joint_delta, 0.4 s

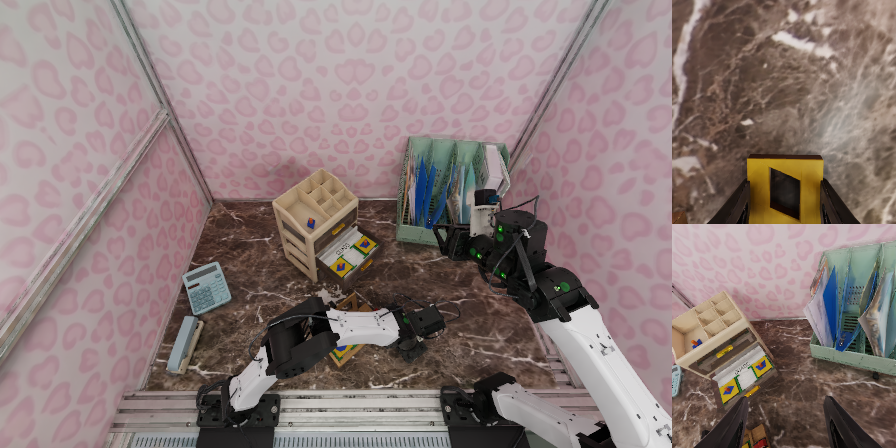R joints 21 58 71 -39 1 16, 302 -197 362, 85 31 -43, 21 -94 -26, 61. L joints -71 124 87 -35 -4 -11, 160 -144 15, 16 -28 -95, -87 -50 0, 49. Camera -117 55 887, 64 1 -77, 0 -100 -1

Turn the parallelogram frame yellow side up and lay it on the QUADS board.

R500500500500500500501 L504471521456498504489
